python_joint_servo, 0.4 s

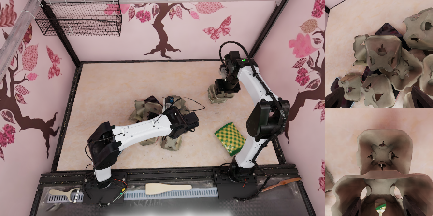R joints 2 107 96 -69 1 0, 390 -291 147, 17 -1 -99, 4 -100 1, 55. L joints -66 105 88 -75 -45 -58, 240 48 166, 64 32 -70, -1 -91 -42, 92. Camera -126 47 917, 49 -2 -87, -4 -100 0
right.servo_j([0.043, 1.868, 1.674, -1.206, 0.012, -0.003])
right.gripper.move(0.055)
left.servo_j([-1.145, 1.838, 1.531, -1.309, -0.782, -1.011])
left.gripper.move(0.092)

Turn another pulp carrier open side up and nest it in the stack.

right.servo_j([0.030, 1.867, 1.695, -1.235, 0.017, -0.018])
right.gripper.move(0.067)
